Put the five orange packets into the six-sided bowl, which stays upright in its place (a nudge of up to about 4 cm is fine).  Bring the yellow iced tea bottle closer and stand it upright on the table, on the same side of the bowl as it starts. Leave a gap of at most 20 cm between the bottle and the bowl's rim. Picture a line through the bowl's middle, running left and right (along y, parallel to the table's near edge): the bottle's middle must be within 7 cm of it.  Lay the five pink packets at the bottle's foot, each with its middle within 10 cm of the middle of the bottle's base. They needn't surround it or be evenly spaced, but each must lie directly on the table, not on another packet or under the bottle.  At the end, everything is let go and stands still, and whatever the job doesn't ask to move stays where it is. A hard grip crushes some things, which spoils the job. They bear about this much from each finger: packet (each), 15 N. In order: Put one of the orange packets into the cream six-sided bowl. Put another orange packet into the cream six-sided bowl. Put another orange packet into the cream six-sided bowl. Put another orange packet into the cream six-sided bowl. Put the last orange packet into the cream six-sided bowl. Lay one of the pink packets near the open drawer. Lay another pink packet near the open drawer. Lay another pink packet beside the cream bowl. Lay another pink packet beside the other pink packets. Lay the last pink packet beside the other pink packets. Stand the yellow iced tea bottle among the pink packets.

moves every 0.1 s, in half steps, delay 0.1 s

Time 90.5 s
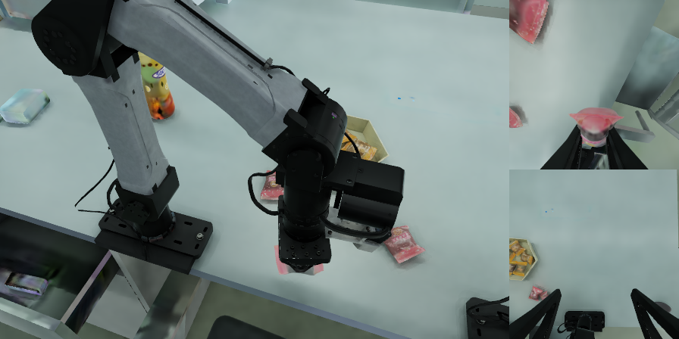C547 R634561353514589543595500470094 L515621319503600499499499400030

L398480646502496510500
L410494662502500508500
L434496667499506506500
L428496670499512502500
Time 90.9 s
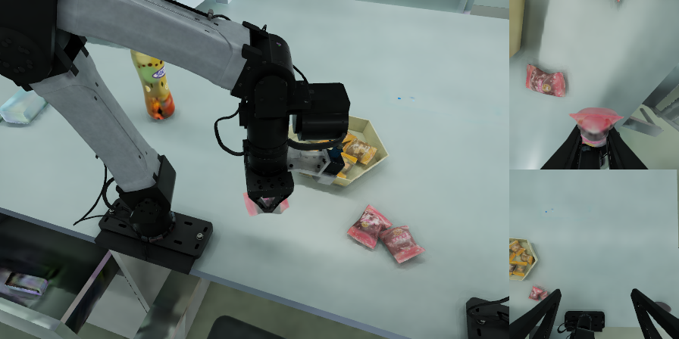C547 R634561353514589543595500470094 L503617344500600500513500401030

L412496670499516502500
L384496648500520500500
L368496627500524500500
L374496615500526500500
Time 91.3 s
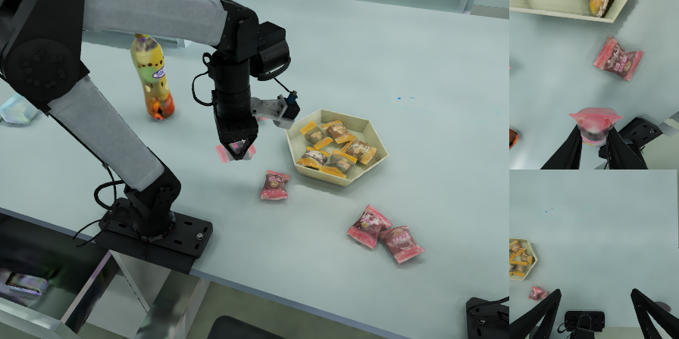C547 R634561353514589543595500470094 L487617374500600500523500403030

L384496617500524500500
L414512618500524500500
L435526621505522497500
L461548586507520496500
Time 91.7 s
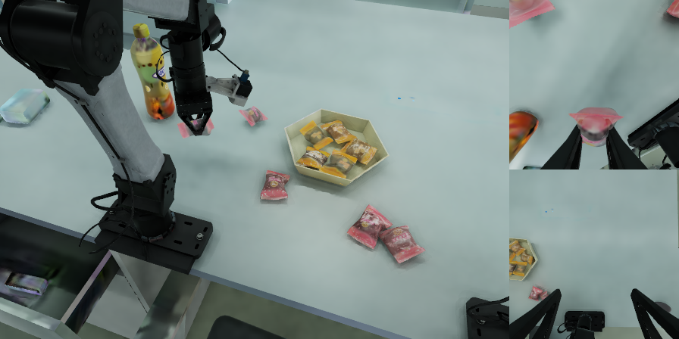C547 R634561353514589543595500470094 L468620392498600496523497403030

L481562556509518496500
L495560532509514496500
L500558518507510496500
L501540514505506497500
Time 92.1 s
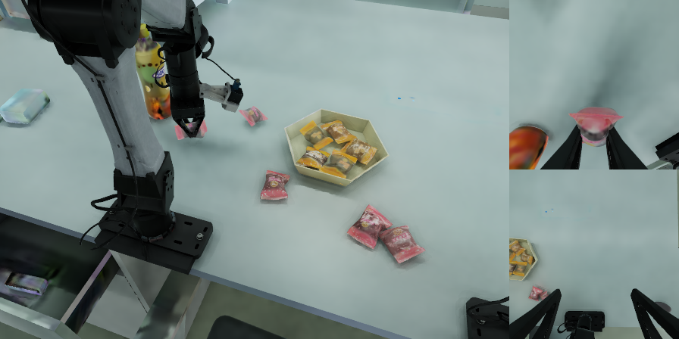C547 R634561353514589543595500470094 L464629399498600497517497402030

L501522514507504496500
L501508512505502497500
L500504508
hold
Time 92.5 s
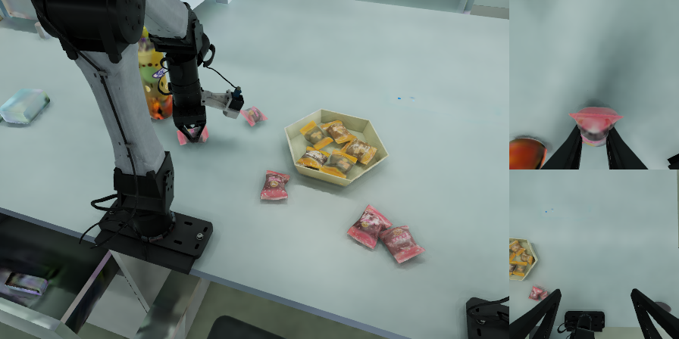C547 R634561353514589543595500470094 L464633401499600499516499401030

hold
hold
hold
hold
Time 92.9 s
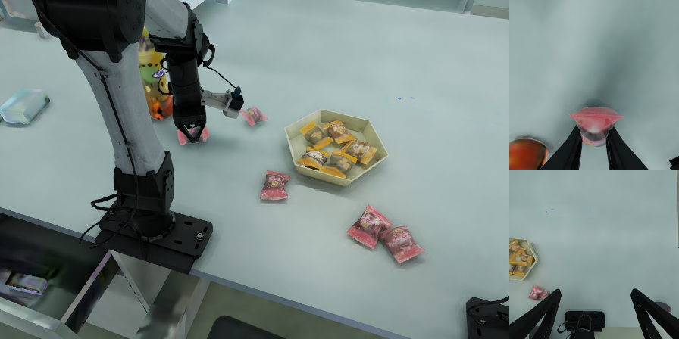C547 R634561353514589543595500470094 L464634401499600499516500401030

hold
hold
hold
L501500498500500500514
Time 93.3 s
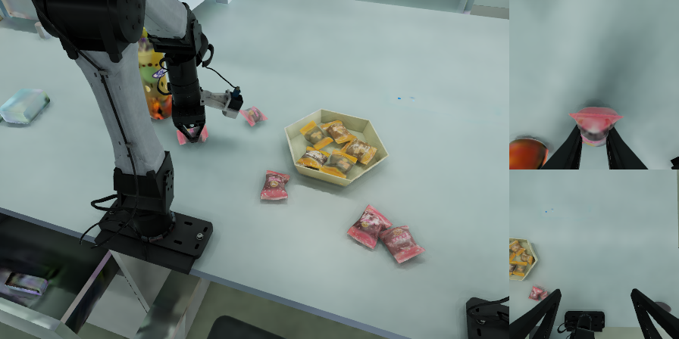C547 R634561353514589543595500470094 L464634401499600499515499401030

L501500498500500500514
L501500498500500500509
hold
hold
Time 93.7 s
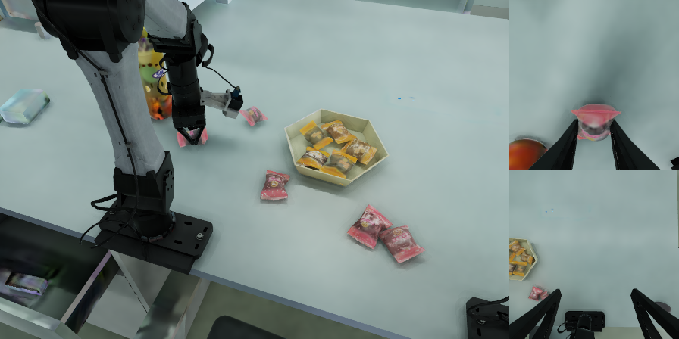C547 R634561353514589543595500470094 L464634401499600499515499401043

hold
L500468500
L500436500
L504388499
L509352502504502499500
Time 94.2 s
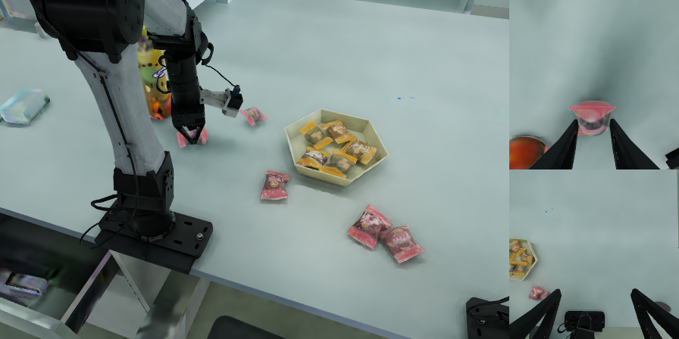C547 R634561353514589543595500470094 L464630400499600498515498401043

L538376470502514500500
L564420433494526501500
L600466395488540503515
L615484388491544504515
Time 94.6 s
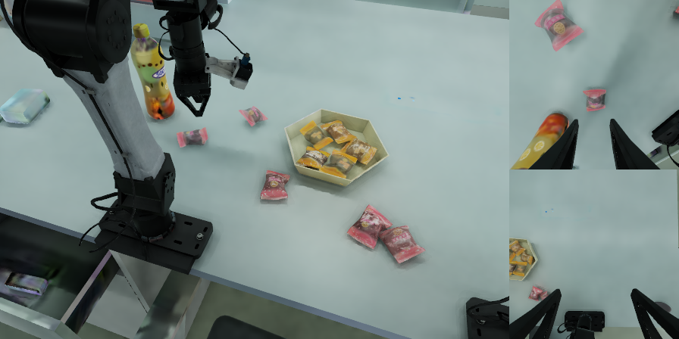C547 R634561353514589543595500470094 L469613401501600504508504400043

L623494388493544504508
L624494392497542503500
L624494400498538500500
L625494404500538500500
